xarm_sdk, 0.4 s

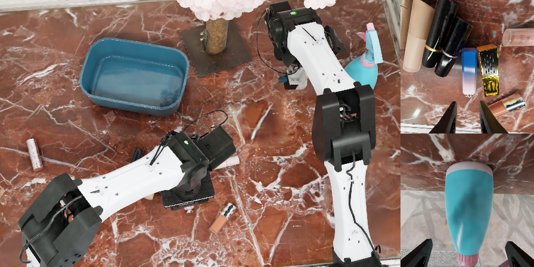R 455 -371 116, 4 -81 -58, 100 5 -1, 87. L 199 3 54, -1 1 -100, 15 -99 -1, 31. Camera -128 3 1149, 40 -3 -92, -9 -100 0
right.set_servo_cartesian([455.5, -371.1, 115.9, -179.4, 54.5, 93.6])
right.set_gripper_position(776)
left.set_servo_cartesian([199.0, 2.8, 54.1, -179.5, 0.8, 8.4])
left.set_gripper_position(275)

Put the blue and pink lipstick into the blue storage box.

right.set_servo_cartesian([455.5, -371.1, 115.8, -179.4, 54.5, 93.5])
right.set_gripper_position(779)
left.set_servo_cartesian([200.9, 4.5, 28.8, -179.2, 0.7, 8.1])
left.set_gripper_position(273)
